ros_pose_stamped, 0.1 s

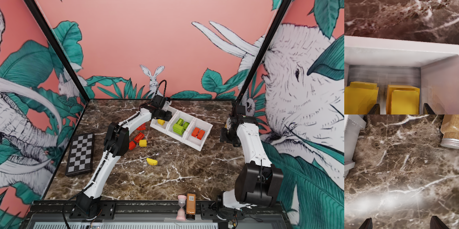R 298 -355 163, 23 -5 -97, -18 -98 1, 55. L 549 -42 49, 45 -42 -79, -48 -86 19, 40. Camera -118 -61 887, 63 -1 -77, 0 -100 1
right_pose: {position: {x: 0.2981, y: -0.3551, z: 0.1628}, orientation: {x: 0.989, y: -0.089, z: 0.116, w: 0.014}}
right_gripper: {position: 0.0547}
left_pose: {position: {x: 0.5488, y: -0.0418, z: 0.0494}, orientation: {x: 0.923, y: -0.208, z: 0.281, w: 0.164}}
left_gripper: {position: 0.0405}

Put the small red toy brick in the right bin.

right_pose: {position: {x: 0.2981, y: -0.3551, z: 0.1631}, orientation: {x: 0.989, y: -0.089, z: 0.117, w: 0.014}}
right_gripper: {position: 0.0548}
left_pose: {position: {x: 0.5491, y: -0.0393, z: 0.0957}, orientation: {x: 0.911, y: -0.214, z: 0.310, w: 0.166}}
left_gripper: {position: 0.0465}
